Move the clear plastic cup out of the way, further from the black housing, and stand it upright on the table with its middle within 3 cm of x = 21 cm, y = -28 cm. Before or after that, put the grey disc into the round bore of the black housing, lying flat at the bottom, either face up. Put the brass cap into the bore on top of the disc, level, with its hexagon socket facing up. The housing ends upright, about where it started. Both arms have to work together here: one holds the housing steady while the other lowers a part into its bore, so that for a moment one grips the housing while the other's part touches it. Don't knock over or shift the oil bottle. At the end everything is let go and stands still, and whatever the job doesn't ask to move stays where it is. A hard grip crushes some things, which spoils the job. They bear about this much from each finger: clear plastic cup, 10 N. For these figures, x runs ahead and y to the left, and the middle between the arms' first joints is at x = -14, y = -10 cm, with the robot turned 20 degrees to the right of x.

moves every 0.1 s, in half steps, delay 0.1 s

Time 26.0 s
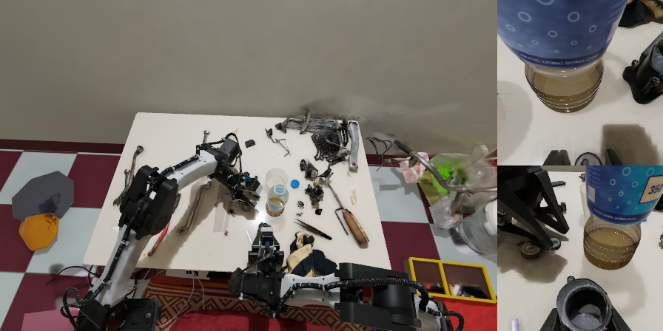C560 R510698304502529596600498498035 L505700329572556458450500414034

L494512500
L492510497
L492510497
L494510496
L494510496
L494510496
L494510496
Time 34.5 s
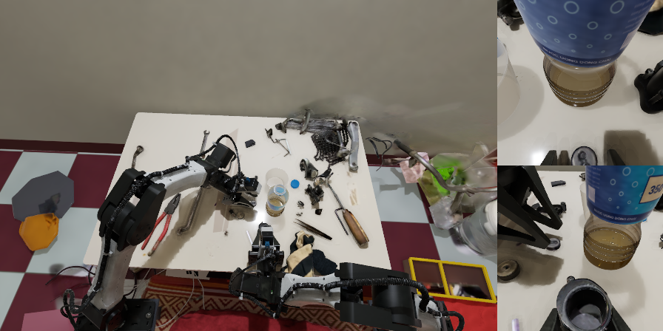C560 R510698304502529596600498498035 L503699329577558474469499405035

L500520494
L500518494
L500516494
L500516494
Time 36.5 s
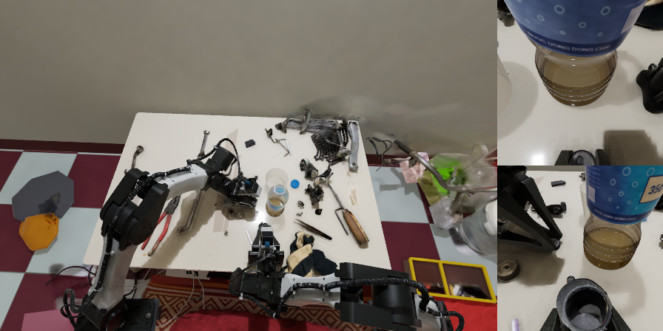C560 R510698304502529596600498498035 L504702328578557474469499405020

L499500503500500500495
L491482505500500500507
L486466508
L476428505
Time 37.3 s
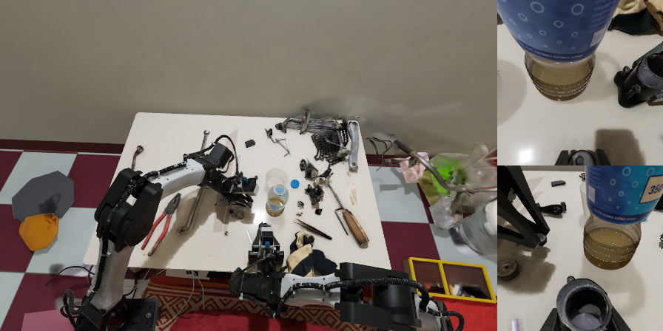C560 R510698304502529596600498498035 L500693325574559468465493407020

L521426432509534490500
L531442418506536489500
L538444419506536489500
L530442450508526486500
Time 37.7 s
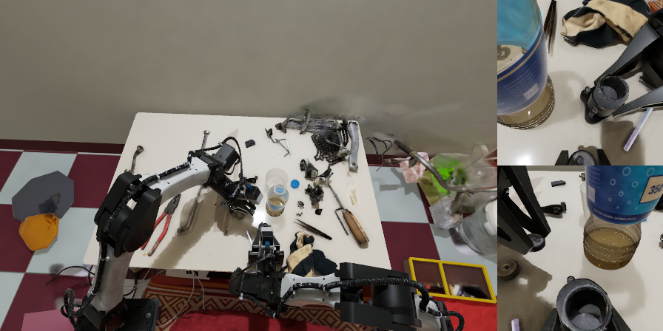C560 R510698304502529596600498498035 L503691313566560456450492414020

L528452466507518484500
L527464475507512484500
L529472474505508485500
L529474476505508485500
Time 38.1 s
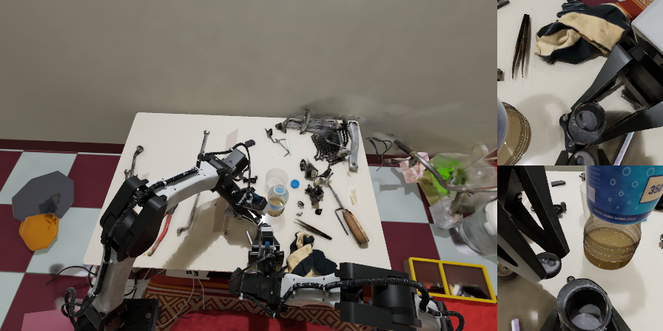C560 R510698304502529596600498498035 L506690308563560452444493417020

L529478476505506485500
L528476485505504485500
L521474494503502486500
L518476497504500488500
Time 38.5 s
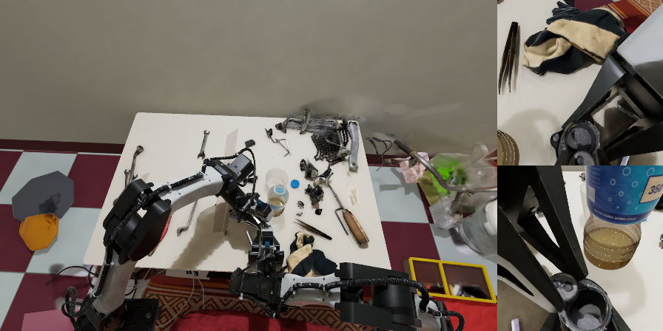C560 R510698304502529596600498498035 L509691305563560450441495419020

L519480495502500489500
L523484493502500489500
L522486491503500490500
L519486493503500490500
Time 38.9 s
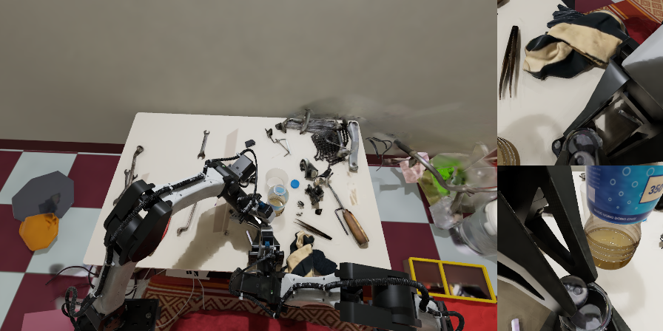C560 R510698304502529596600499498035 L510691304563559450441495420020

L514486497503500490500
L510486498503500492500
L508486499502500493500
L508486499502500493500
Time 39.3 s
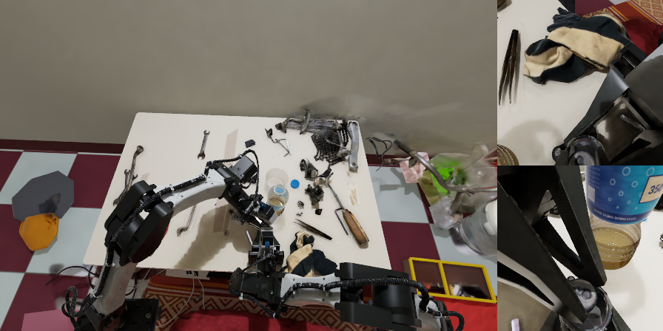C560 R510698304502529596600499498035 L511691304564559450441496420020

L508486499502500493500
L508486499502500493500
L506486498
L504486499
L502488499
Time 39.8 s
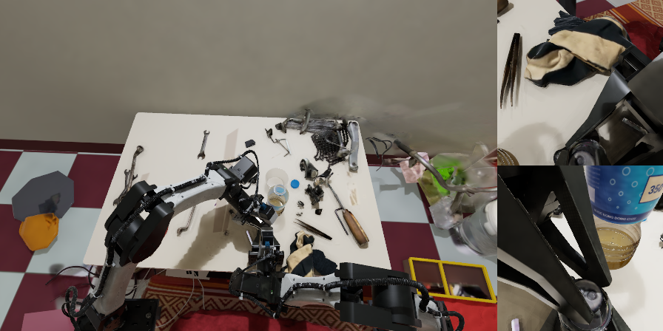C560 R510698304502529596600499498035 L512691303565557450441497420020

L501488502
L501488502
L501488502
L501488502
L501492502
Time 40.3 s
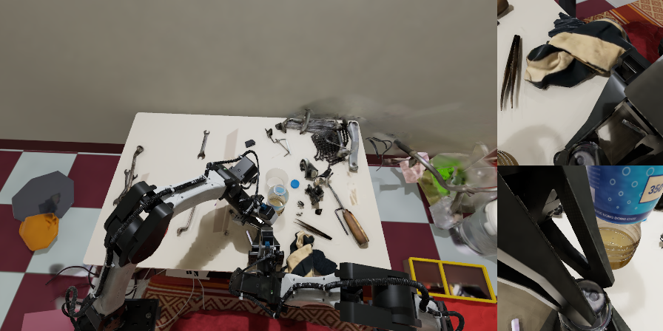C560 R510698304502529596600499498035 L512690303565557450441498420020

L501496502
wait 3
L501502497
L502506495502500499500
L500508494
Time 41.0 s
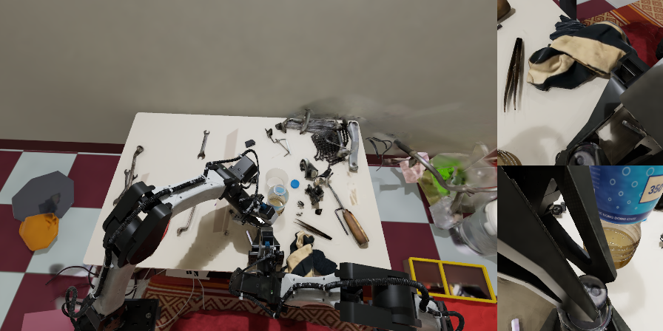C560 R510698304502529596600499498035 L512689303565557450441498420020

L500510494
L501506497
L503502501502500499500
hold
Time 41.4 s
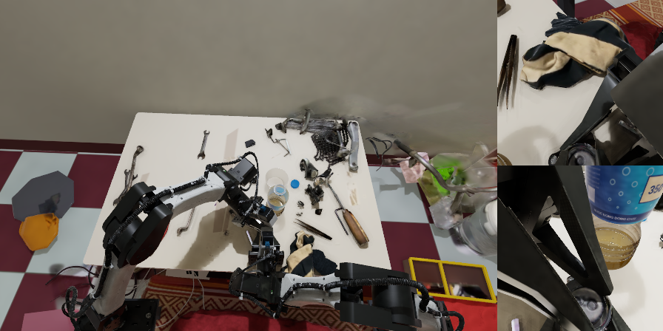C560 R510698304502529596600499498035 L512691302565557450441497420020

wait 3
L503500503
L506500504
L506500504
L504500505
L505500507
L505500507
L505500507
L504502505
L501504504
L501506502
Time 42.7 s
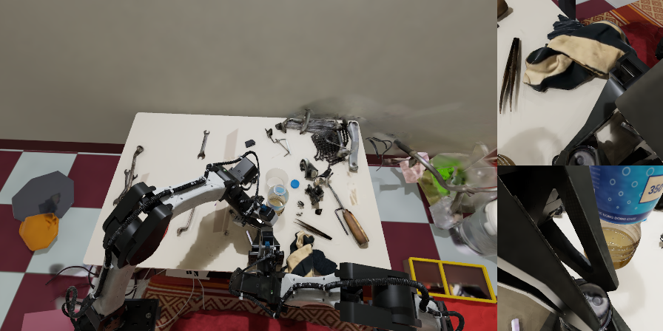C560 R510698304502529596600499498035 L513690302565557450440498420020

L499506503
L498506501
L498506501
L498506501
L498506501
L498506501
L498506501
L497508499
L497510497
L497508497
L495508498
L494510496
L494508496
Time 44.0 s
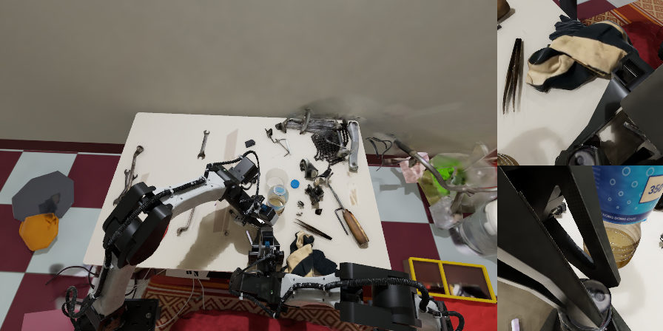C560 R510698304502529596600499498035 L513690303566557451441500420020

L494508496
L494510496
L494508496
L496508495
L496506495
L497504497
L497504499
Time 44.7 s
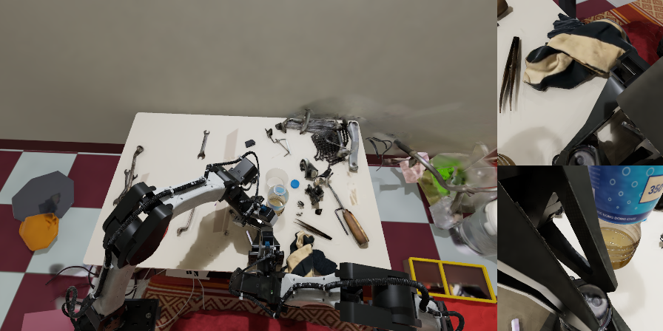C560 R510698304502529596600499498035 L513690302565557451441499420020

hold
hold
hold
L501500502
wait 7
L503500501
L503500503
L503500503
hold
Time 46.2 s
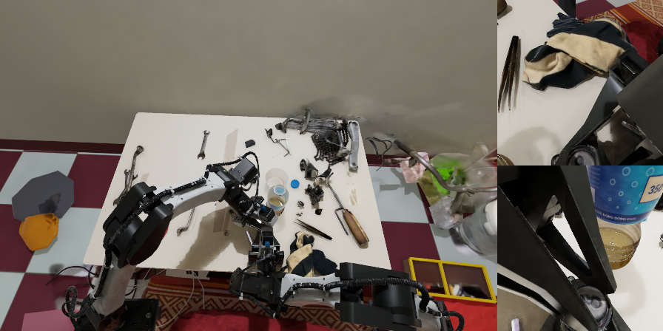C560 R510698304502529596600499498035 L513691302565557450440498420020

hold
hold
hold
hold
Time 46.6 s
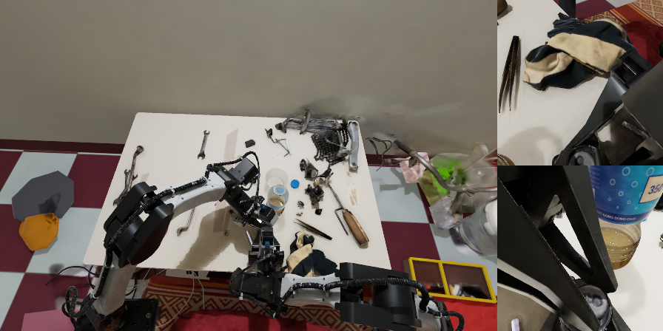C560 R510698304502529596600499498035 L513691302565557450441498420020

L498500501
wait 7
L497500499
L497500497
L497500497
L497500497
L497502497
L497500497
L497500497
L497502497
L497502497
hold
hold
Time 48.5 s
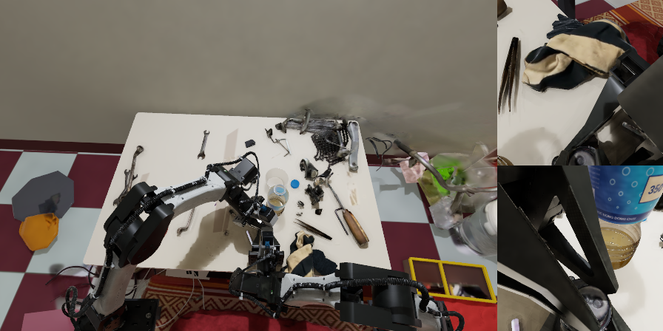C560 R510698304502529596600499498035 L513691302565557450440499420020

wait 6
L496500500
L496500500
L496500501
hold
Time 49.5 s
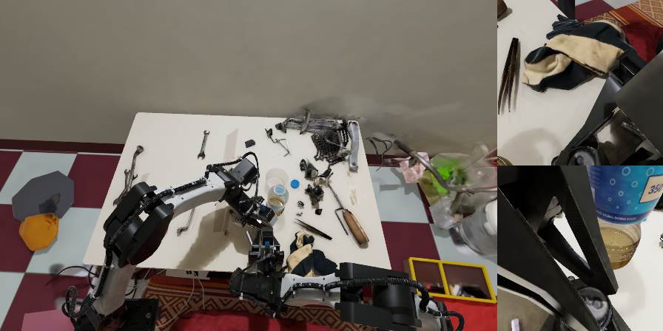C560 R510698304502529596600499498035 L513691302566556450440499420020

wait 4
L497500499501500502514
L497500499501500502506
hold
L504500505
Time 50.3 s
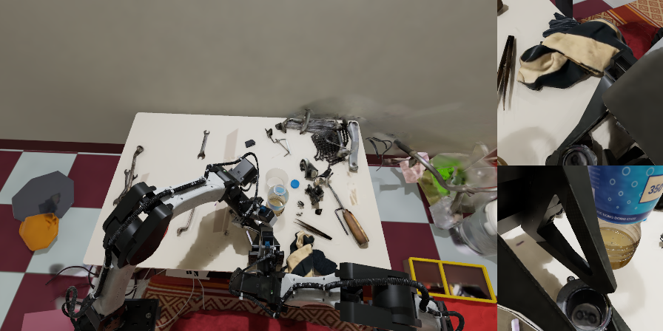C560 R510698304502529596600499498035 L512690301564557449440497420028

L504500505
L504500505
L504500505
L497486510
L489472515
L465466531501492497500
L443458547502484499500
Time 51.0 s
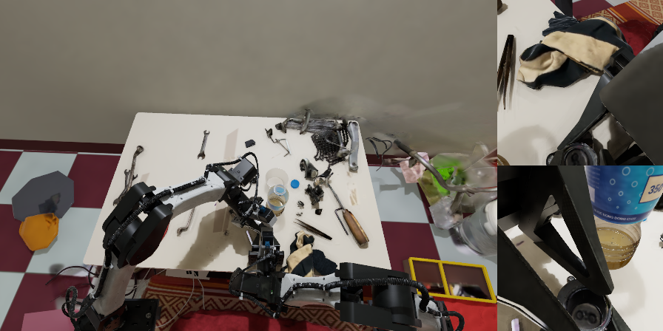C560 R510698304502529596600499498035 L510690302564559450440497420026

L441456548501482497500
L441462546502478493500
L447470540503478490500
L450478538504476488500
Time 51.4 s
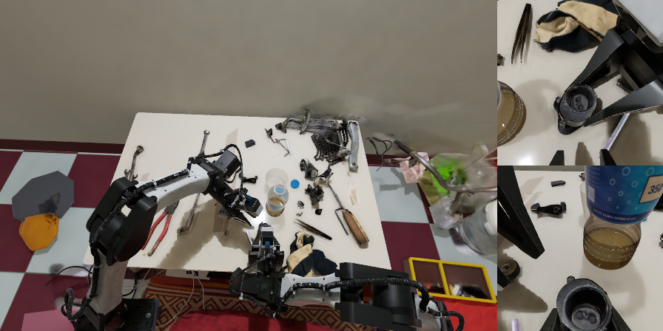C560 R510698304502529596600499498035 L498691309565563458451493413026

L475474540507482484500
L486476542509482484500
L496476540508484482500
L495478536506484483500
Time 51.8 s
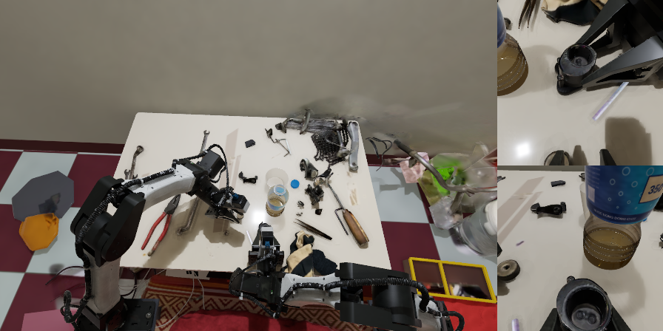C560 R510698304502529596600499498035 L490694312568564464459493409026

L497476537508484482500
L501472536508486482500
L506468532508488482500
L515470528508492482500
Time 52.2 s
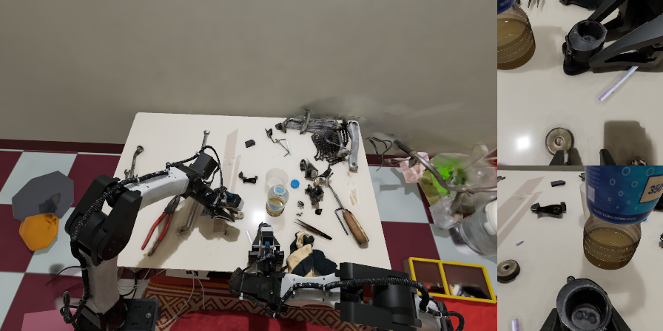C560 R510698304502529596600499498035 L487697315570565469465493407026

L520472524508494482500
L522474519508494482500
L524478517506496483500
L523474515504496483500
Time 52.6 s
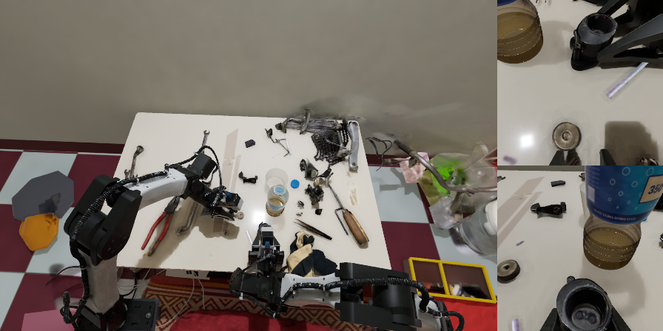C560 R510698304502529596600499498035 L487699316570565471467494406026

L524468517506498483500
L521468516504498483500
L520468512504500483500
L521468511502500484500
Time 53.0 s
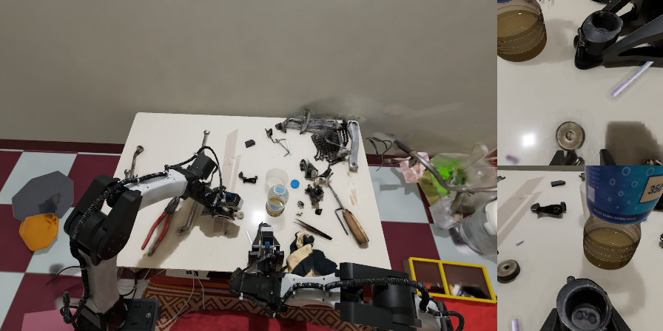C560 R510698304502529596600499498035 L487698317571565473468495405026

L521468509502500484500
L518470508502500484500
L517470506501500487500
L512474504502500489500
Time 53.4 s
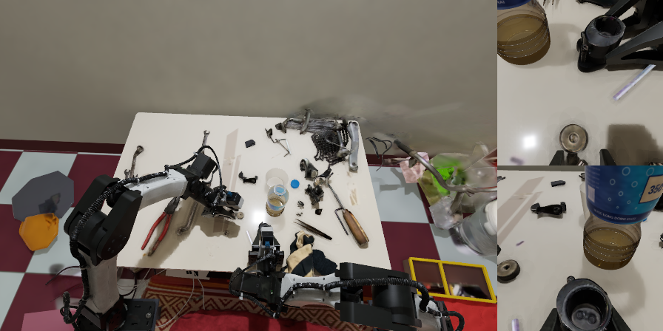C560 R510698304502529596600499498035 L488697317573563473468496405026

L510480503502502493500
L504488500
hold
hold
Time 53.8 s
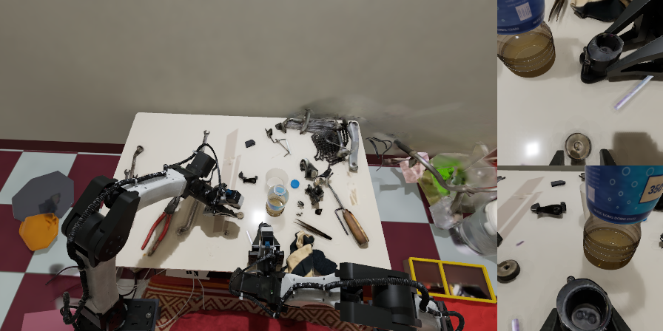C560 R510698304502529596600499498035 L489695318575560473468498405026

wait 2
L507508502502500499507
L511516502502500499507
L513522501500500500505
L513526499
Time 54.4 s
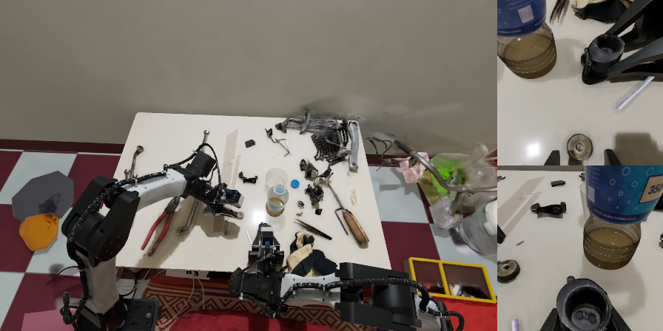C560 R510698304502529596600499498035 L490695318576560474468500405033

L511532496
L510538494
L509544495495498504500
L505550492493498505500
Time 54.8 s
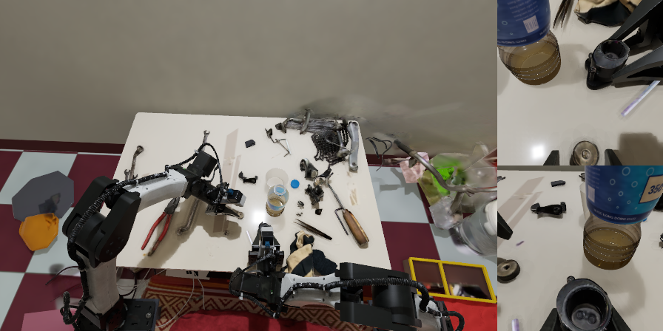C560 R510698304502529596600499498035 L492694319577559476468502405033

L503550490491498505500
L498552488490500508500
L494550485490500508500
L494548485490500508500
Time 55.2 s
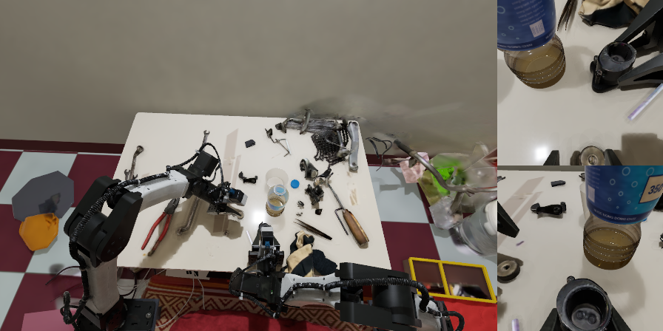C560 R510698304502529596600499498035 L493694319577559476468503405033

L494546485490500508500
L494546485490500508500
L495540487492500507500
L496526489493498505500
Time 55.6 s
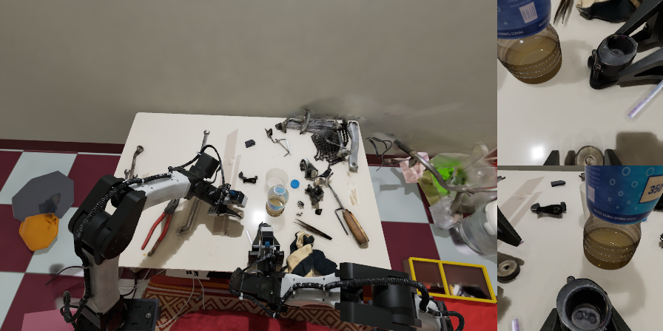C560 R510698304502529596600499498035 L493699318576560474468500405033

L496514495
L497506499
L498504501
hold
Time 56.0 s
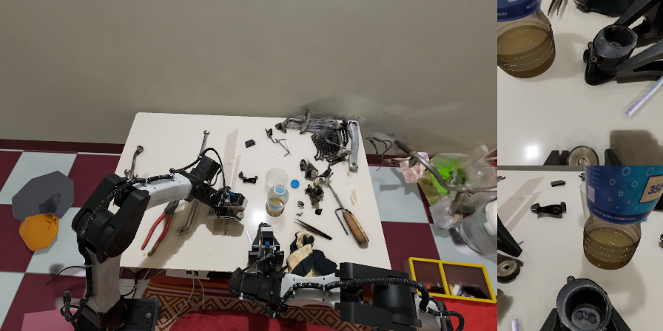C560 R510698304502529596600499498035 L492700318576560474469498405033

L498504501
hold
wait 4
L498500501501500502495
L498500501503500501495
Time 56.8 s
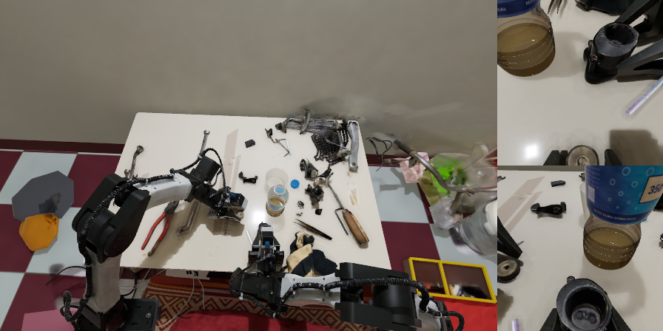C560 R510698304502529596600499498035 L492700317576560474469498405032

L500498500502500499494
L500498500500502500494
L500498500500502500494
L500498500500502500494
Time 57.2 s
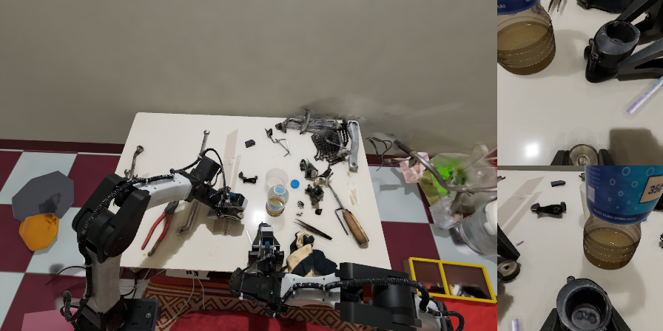C560 R510698304502529596600499498035 L492701318575560474469498405024

L501496502502500499494
L501496502502500499494
L501496502502500499495
L501498502502500499507
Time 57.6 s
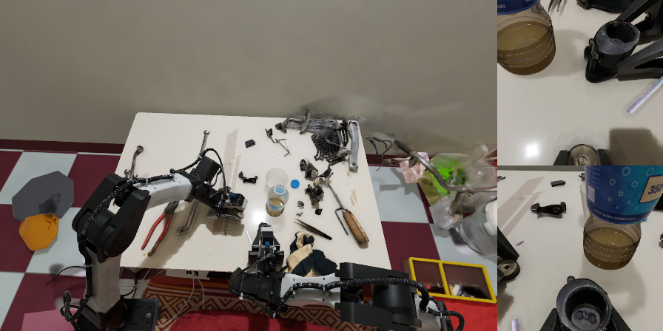C560 R510698304502529596600499498035 L492701318575560474469498405022

L501480502
L501462502
L509426496500504496500
L517390489497510493500
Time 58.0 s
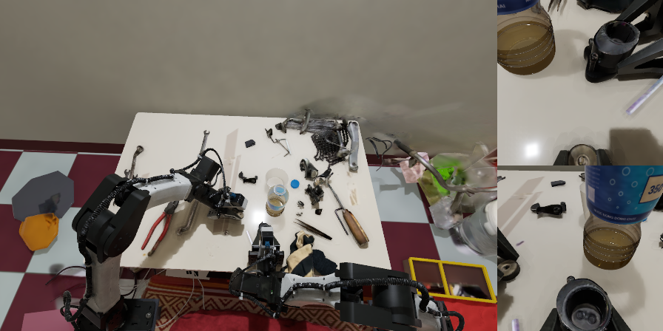C560 R510698304502529596600499498035 L492700317575561473469496405022

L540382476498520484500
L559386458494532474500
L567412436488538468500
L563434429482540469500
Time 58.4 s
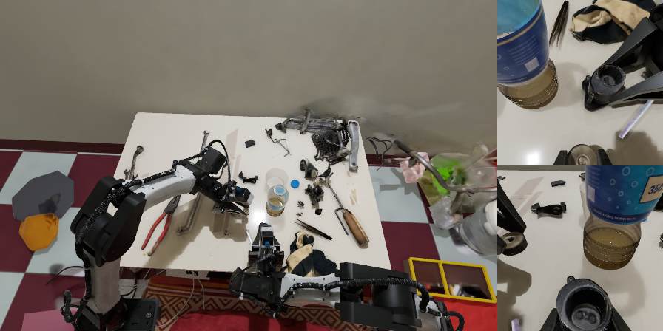C560 R510698304502529596600499498035 L498689316575557467461499408022

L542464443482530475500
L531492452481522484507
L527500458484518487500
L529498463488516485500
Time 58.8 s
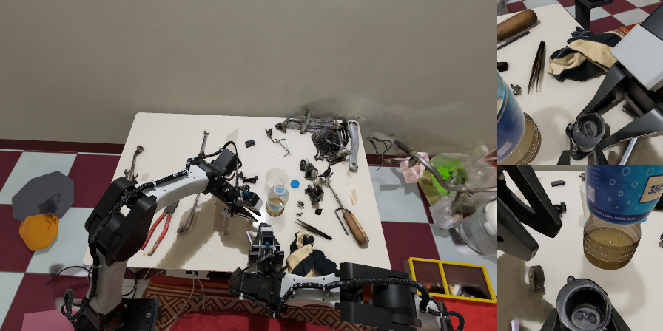C560 R510698304502529596600499498035 L506685308575547453447499415017

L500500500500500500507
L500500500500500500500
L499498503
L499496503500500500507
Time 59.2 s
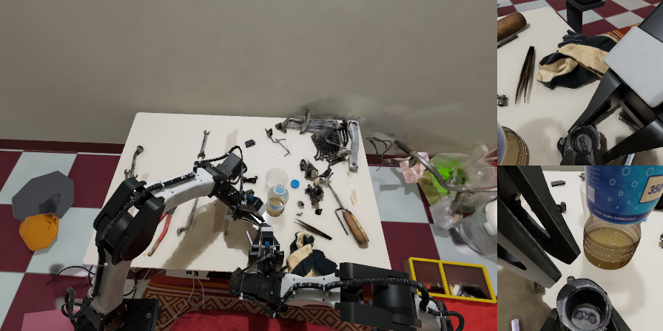C560 R510698304502529596600499498035 L508687306573546450445498417014

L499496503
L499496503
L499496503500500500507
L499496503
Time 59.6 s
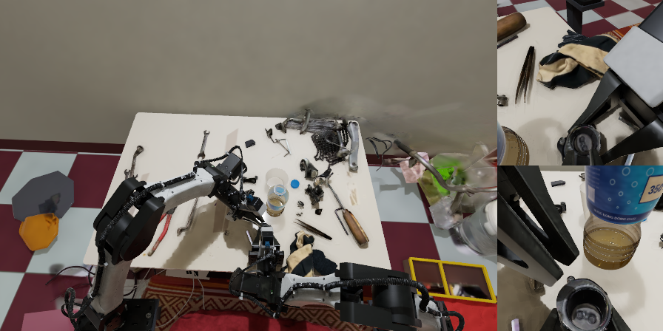C560 R510698304502529596600499498035 L508687306573546450445498417010

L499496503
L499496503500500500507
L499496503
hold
